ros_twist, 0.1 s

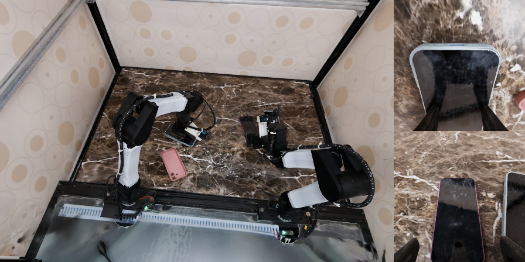R 333 -207 46, 78 23 -59, 28 -96 0, 94. L 307 138 28, 0 10 -99, -94 34 3, 49. Camera -194 33 858, 53 4 -84, 9 -100 2

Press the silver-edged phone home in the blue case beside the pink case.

right_twist: {linear: {x: 0.000, y: 0.000, z: 0.000}, angular: {x: 0.00, y: 0.00, z: 0.00}}
right_gripper: {position: 0.095}
left_twist: {linear: {x: -0.011, y: 0.006, z: -0.003}, angular: {x: 0.00, y: 0.00, z: 0.00}}
left_gripper: {position: 0.048}
